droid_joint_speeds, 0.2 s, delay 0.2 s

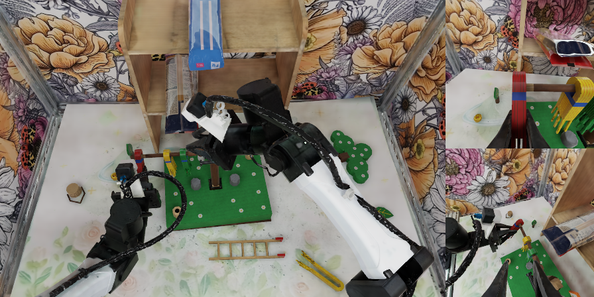R joints 36 109 122 -49 -30 -19, 365 57 355, 29 82 -50, 94 -34 0, 30. L joints -25 78 29 38 -26 -8, 385 202 190, 99 2 -16, 3 -100 7, 14. Camera -8 14 926, 53 -2 -85, -2 -100 1

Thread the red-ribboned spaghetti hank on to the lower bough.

[0.00, 0.00, 0.00, 0.00, 0.00, 0.00, 0.68, -0.29, 0.17, 0.12, 0.01, -0.39, -0.09, 0.90]
